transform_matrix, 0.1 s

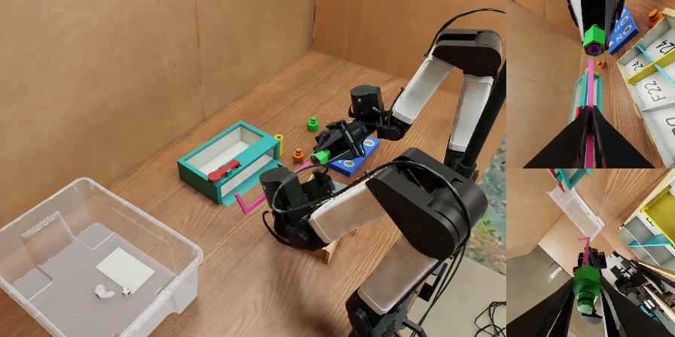R 283 -34 152, 18 98 -11, -66 4 -75, 32. L 305 82 142, 53 -79 -31, -53 -2 -85, 8. Camera -44 666 779, 46 -60 -66, -79 -61 0
right matrix: 0.728 -0.661 0.183 0.283 -0.211 0.039 0.977 -0.034 -0.653 -0.750 -0.111 0.152; gripper: 0.032
left matrix: -0.665 -0.529 0.527 0.305 -0.613 -0.016 -0.790 0.082 0.426 -0.849 -0.314 0.142; gripper: 0.008

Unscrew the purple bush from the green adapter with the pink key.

right matrix: 0.732 -0.656 0.183 0.284 -0.209 0.039 0.977 -0.034 -0.649 -0.753 -0.109 0.154; gripper: 0.000
left matrix: -0.663 -0.529 0.530 0.305 -0.616 -0.016 -0.787 0.083 0.425 -0.848 -0.315 0.142; gripper: 0.000
